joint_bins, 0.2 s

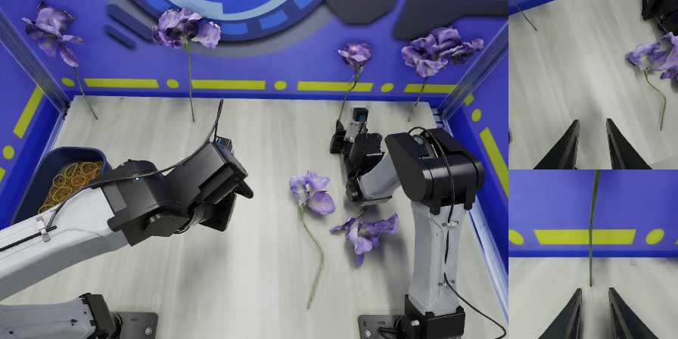R joints 9 136 52 74 10 2, 529 -250 25, 99 0 -17, 0 -100 0, 37. L joints -54 78 68 -56 -15 -33, 218 81 177, 44 -16 -88, -32 -95 1, 38. Camera -11 5 702, 50 1 -87, 1 -100 0

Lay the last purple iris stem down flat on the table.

128 122 121 126 128 128 106 119 138 133 128 128 118 106
